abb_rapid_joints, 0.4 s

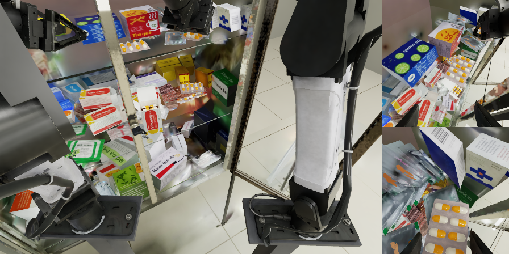R joints 47 110 117 -75 44 59, 369 4 287, 69 -26 -67, -34 -94 0, 55. L joints 45 62 73 -80 63 65, 233 251 329, 74 -51 -43, -56 -83 3, 65. Camera -186 2 482, 72 2 -70, 2 -100 0
T_ROB_R: MoveAbsJ [47.4,110.0,116.6,-74.7,43.7,58.9], vmax, fine, tool0;
T_ROB_R: g_MoveTo 54.6;
T_ROB_L: MoveAbsJ [44.5,62.2,73.2,-80.4,62.6,65.1], vmax, fine, tool0;
T_ROB_L: g_MoveTo 64.9;

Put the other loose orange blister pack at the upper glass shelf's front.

T_ROB_R: MoveAbsJ [47.8,110.2,118.2,-76.4,43.8,59.4], vmax, fine, tool0;
T_ROB_R: g_MoveTo 69.0;
T_ROB_L: g_MoveTo 65.2;
